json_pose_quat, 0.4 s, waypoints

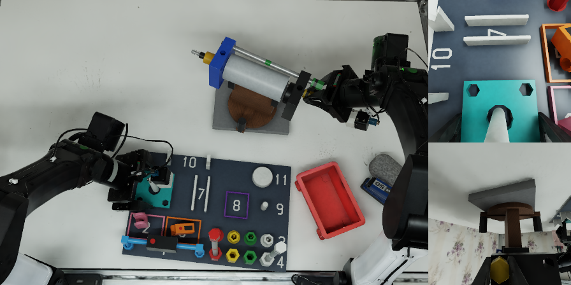R 404 -235 123, 28 65 -71, -91 41 1, 17. L 221 111 20, -6 -60 -80, -99 10 0, 78. Camera -23 -23 990, 34 0 -94, 1 -100 1
{"right": {"position": [0.404, -0.235, 0.123], "rotation": [0.319, -0.499, 0.777, 0.213], "gripper": 0.017}, "left": {"position": [0.221, 0.111, 0.020], "rotation": [0.235, 0.635, -0.704, 0.213], "gripper": 0.078}}

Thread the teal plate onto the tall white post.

{"right": {"position": [0.403, -0.235, 0.123], "rotation": [0.324, -0.499, 0.775, 0.213], "gripper": 0.000}, "left": {"position": [0.221, 0.111, 0.018], "rotation": [0.234, 0.635, -0.705, 0.212], "gripper": 0.090}}
